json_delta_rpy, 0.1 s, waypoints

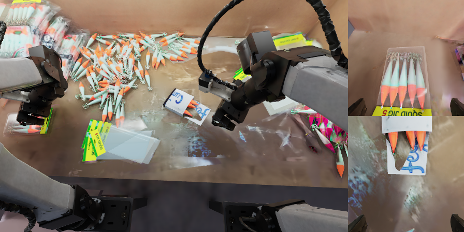R 286 -124 94, 14 26 -95, 87 -49 -1, 93. L 280 481 77, -16 81 -56, 98 19 -2, 93. Camera 56 -1 549, 42 4 -91, 4 -100 -2

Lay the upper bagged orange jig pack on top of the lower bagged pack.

{"right": {"position": {"x": 0.6, "y": 0.3, "z": -0.2}, "rotation": {"roll": 0.1, "pitch": -0.2, "yaw": 0.0}, "grip": 1.00}, "left": {"position": {"x": -4.6, "y": 9.7, "z": -9.8}, "rotation": {"roll": -0.3, "pitch": 0.0, "yaw": 0.1}, "grip": 1.00}}
